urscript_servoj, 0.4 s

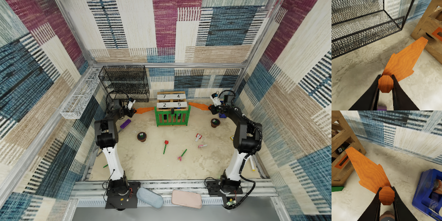R joints -9 112 84 -17 -25 -21, 529 -314 129, 69 32 -65, 40 -92 -3, 22. L joints 9 124 91 -15 31 30, 558 312 77, 64 -41 -65, -54 -84 0, 22. Camera -124 30 897, 64 1 -77, -1 -100 -2
servoj([-0.1537, 1.9560, 1.4639, -0.2935, -0.4399, -0.3684]) # right
rq_move(195) # right
servoj([0.1604, 2.1703, 1.5803, -0.2542, 0.5456, 0.5266]) # left
rq_move(195) # left

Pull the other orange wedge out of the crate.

servoj([-0.0909, 2.0891, 1.5126, -0.2045, -0.2847, -0.2620]) # right
rq_move(225) # right
servoj([0.1421, 2.2719, 1.5802, -0.2089, 0.4870, 0.4977]) # left
rq_move(225) # left
